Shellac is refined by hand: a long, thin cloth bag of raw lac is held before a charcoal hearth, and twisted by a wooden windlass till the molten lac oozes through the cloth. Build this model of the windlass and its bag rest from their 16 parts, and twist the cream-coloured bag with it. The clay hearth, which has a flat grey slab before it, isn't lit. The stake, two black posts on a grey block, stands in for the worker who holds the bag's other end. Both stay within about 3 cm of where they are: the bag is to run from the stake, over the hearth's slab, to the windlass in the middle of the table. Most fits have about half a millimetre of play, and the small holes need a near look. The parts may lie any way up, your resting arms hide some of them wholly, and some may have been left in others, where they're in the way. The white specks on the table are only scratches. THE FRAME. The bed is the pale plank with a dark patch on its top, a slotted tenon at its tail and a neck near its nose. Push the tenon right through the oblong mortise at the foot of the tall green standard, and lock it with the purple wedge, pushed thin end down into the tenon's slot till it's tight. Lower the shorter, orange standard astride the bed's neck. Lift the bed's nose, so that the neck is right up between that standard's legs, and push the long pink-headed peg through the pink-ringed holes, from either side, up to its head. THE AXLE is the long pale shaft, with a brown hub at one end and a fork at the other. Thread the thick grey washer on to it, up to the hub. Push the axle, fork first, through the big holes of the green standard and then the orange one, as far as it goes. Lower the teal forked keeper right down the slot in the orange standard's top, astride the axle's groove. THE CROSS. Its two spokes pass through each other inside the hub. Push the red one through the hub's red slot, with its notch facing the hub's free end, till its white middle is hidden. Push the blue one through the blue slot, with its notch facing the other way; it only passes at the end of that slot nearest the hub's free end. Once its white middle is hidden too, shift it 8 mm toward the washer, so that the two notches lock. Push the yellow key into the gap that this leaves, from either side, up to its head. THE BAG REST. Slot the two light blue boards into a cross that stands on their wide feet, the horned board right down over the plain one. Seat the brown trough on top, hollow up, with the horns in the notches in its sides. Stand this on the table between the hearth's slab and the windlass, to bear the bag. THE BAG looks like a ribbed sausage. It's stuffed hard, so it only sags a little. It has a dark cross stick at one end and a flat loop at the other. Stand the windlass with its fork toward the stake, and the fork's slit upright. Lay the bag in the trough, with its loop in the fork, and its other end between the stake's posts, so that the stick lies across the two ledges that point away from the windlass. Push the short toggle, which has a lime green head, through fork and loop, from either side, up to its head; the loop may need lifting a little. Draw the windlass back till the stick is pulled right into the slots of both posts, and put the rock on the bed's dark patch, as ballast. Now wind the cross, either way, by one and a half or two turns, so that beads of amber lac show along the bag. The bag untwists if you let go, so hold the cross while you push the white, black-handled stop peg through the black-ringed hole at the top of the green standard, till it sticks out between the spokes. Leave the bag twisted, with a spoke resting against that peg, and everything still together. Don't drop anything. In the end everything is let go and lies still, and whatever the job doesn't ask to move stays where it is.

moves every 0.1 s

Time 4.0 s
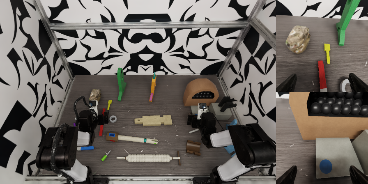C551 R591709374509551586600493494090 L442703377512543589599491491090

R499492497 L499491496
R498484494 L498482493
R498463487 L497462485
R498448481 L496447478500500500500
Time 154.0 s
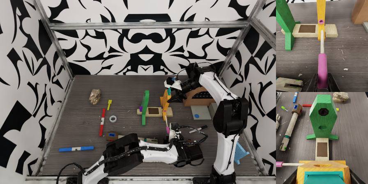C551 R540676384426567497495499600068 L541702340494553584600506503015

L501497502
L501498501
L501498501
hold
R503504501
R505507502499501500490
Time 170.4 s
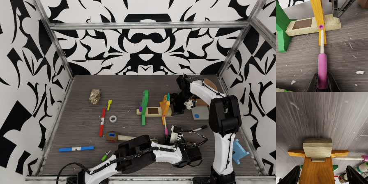C551 R550706379463593498505500400079 L541716344485549586597525503015

R503511513502502496500
R503509511502502496500
R504507509502502496500
R505505507502502497500
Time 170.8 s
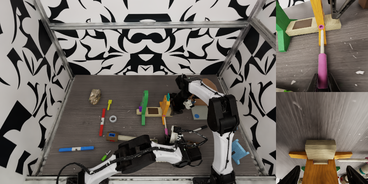C551 R549708381463593498505500400079 L541716344485549586597525503015

R505505507502502497500
R506505507502502496500
R505504506502502497500
R504503504501502497500
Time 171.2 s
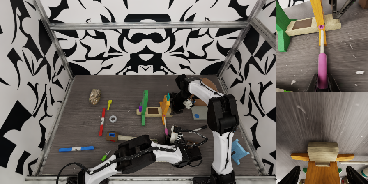C551 R550708382465594500504501400079 L541716344485549586597525503015

R503502502
R502501501
hold
hold
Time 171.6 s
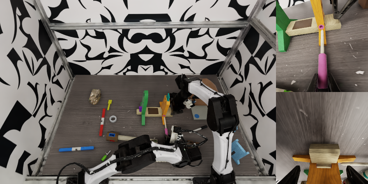C551 R551709382467594501503502400079 L541716344485549586597525503015

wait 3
R498504499
R496509498
R495515498499500500500
R494519496
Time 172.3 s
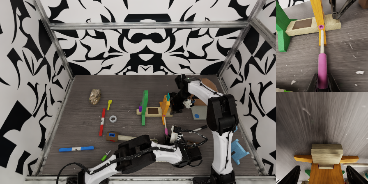C551 R550710383466594502503503400079 L541716344485549586597525503015

R494521494497499500500
R495520493497499500500
R496516494
R496514494
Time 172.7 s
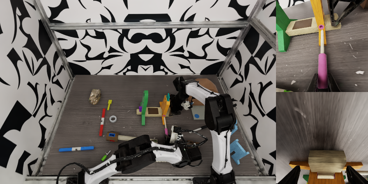C551 R549714383466594501503502400079 L541716344485549586597525503015

R496513494
R496514494
R496515493
R498512493
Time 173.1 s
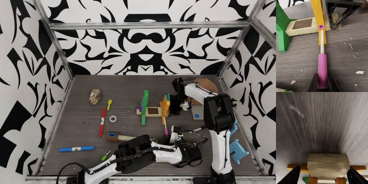C551 R547717383466594501504502400079 L541716344485549586597525503015

R499509493
R499507493
R499507493
R500507492
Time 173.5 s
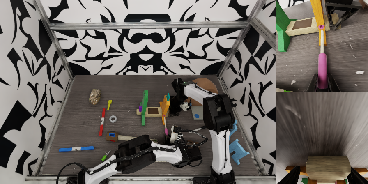C551 R547718383466594500504502400079 L541716344485549586597525503015

R500505494
R500502496
hold
R499500499499500500467
